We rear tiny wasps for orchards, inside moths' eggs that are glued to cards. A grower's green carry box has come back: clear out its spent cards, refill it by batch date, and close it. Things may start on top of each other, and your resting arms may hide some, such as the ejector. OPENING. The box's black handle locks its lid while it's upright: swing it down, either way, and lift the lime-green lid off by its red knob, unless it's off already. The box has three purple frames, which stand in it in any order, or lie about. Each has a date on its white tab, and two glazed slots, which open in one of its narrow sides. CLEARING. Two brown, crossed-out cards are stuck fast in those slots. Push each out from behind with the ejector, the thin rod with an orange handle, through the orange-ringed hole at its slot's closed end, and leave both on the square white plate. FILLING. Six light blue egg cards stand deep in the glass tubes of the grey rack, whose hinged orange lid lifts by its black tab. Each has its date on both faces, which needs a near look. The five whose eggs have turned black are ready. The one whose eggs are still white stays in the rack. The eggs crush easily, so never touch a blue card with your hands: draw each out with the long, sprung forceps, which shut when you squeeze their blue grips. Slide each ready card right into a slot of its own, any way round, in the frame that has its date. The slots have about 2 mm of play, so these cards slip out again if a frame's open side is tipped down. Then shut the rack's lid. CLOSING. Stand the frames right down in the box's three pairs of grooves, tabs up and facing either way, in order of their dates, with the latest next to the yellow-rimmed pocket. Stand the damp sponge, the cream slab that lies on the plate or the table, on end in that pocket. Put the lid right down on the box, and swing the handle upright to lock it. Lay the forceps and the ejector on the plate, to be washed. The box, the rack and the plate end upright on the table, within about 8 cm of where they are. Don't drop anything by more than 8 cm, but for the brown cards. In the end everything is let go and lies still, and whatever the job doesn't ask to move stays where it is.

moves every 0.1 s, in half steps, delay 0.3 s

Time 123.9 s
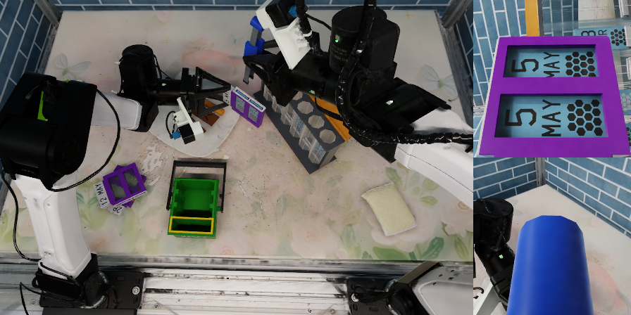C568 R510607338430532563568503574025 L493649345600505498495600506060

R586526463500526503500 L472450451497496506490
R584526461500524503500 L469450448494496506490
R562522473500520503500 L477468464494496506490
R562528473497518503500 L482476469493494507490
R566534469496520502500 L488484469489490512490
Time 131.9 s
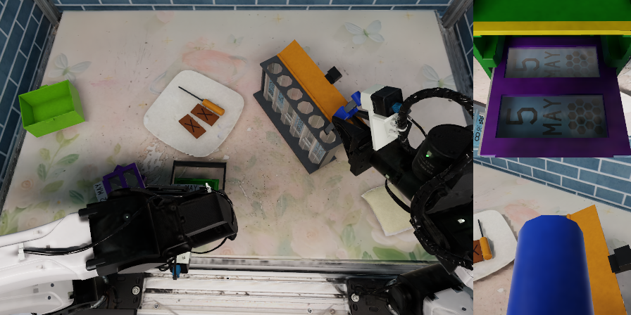C568 R548626320454530583588502548025 L476642288504579561400500507060

L508518500
L509520503
L509518503
L509518503
L508518500
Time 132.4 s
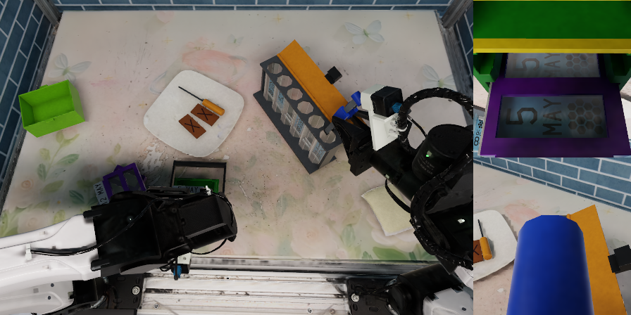C568 R548626320454530583588502548025 L476645288505579561400501507060

L508518500
L508520500
L507520501
L507520501
L507520501
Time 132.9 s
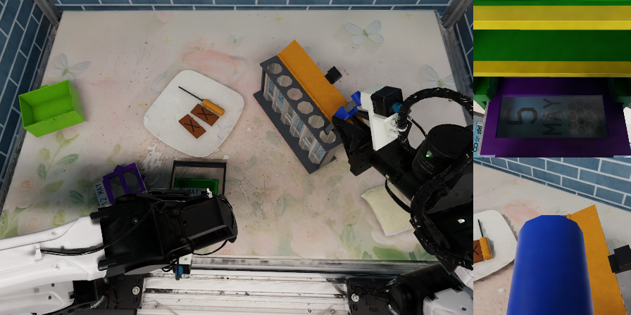C568 R548626320454530583588502548025 L476648288505579561400501507060

L506520500
L503520500499502501490
L503514500
L503510500
L504508498
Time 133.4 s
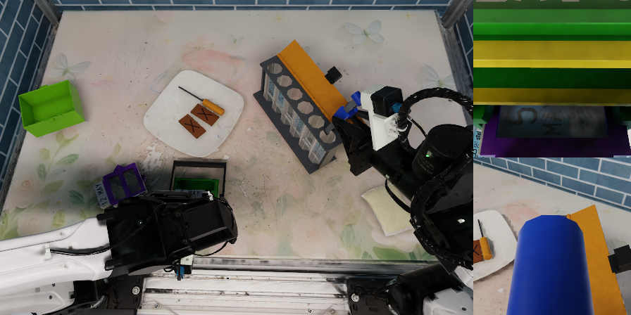C568 R548626320454530583588502548025 L476651288505579561400501507060

L504508498
L504508498
L503506500
hold
hold
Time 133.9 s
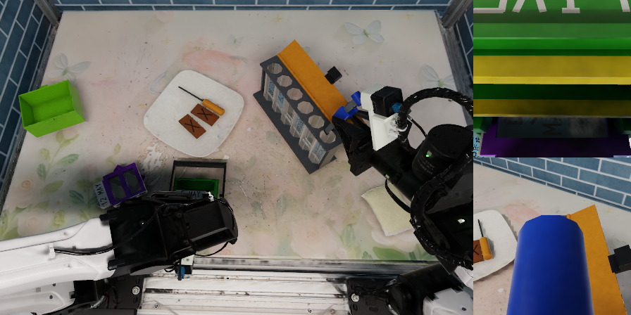C568 R548626320454530583588502548025 L477652288504579561400500507060

hold
hold
R500512503496500499500 L501502499500500500523
R497526506491500497500 L501502499500500500523
R497538509487500496500 L501502499500500500520
R497542509486500497500
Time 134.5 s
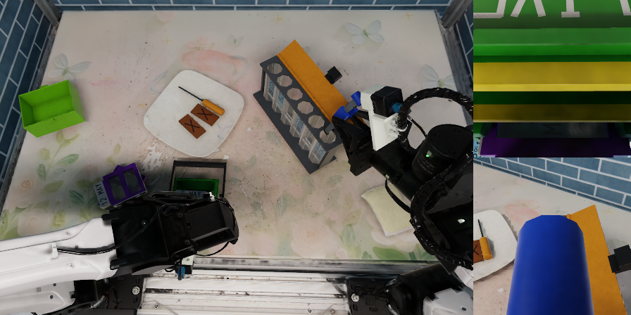C568 R548626320454531583588502548025 L477652288504579561400500507061

R499540507486500497500
R499538507486500497500
R499540504487500496500 L487480496497500506500
R499540504487500496500 L479460493496500510500
R499540504487500496500 L481438493496496504500
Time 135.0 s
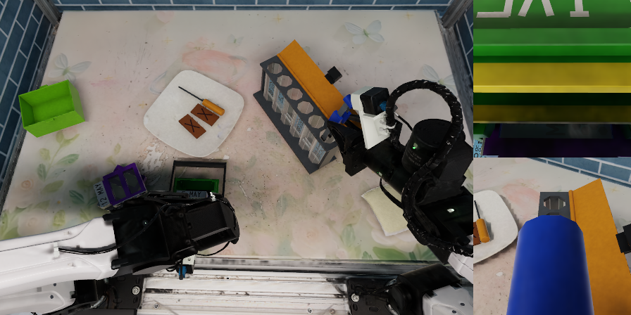C568 R547634322455540580588504548025 L477652288505579561400500507081

R499542504486500497500 L493418496494494494500
R500528503490500499500 L487430496491482483500
R501512501 L474450495487474476500
L459470491484466473500
L453476491481462471500
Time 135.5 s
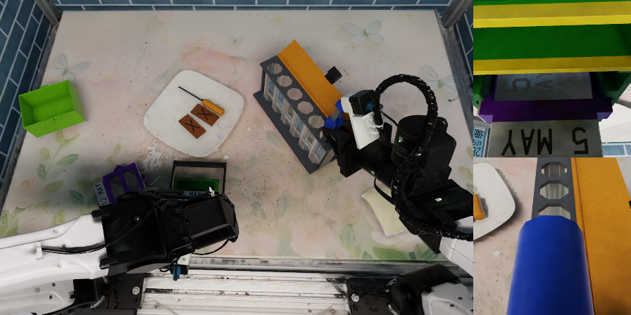C568 R547643322456549575588507547025 L476644287503580560400499505081

L455478490481460468500
L455482490478460468500
L456488488478460468500
L456492488478462468500
L457494487478462468500
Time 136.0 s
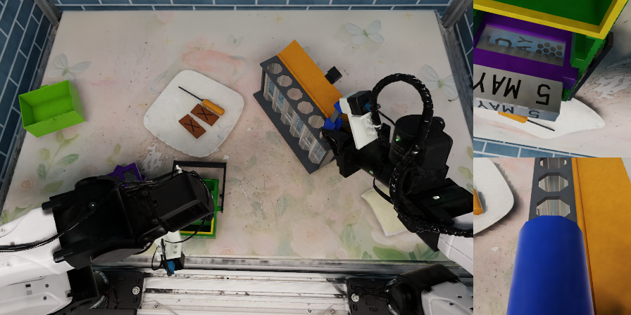C568 R547643323456550575588507547025 L467639288503584553403515481081

L457498487478464468500
L459500485477464469500
L460500484477464469500
L463500484478466468500
L464500485480468466500
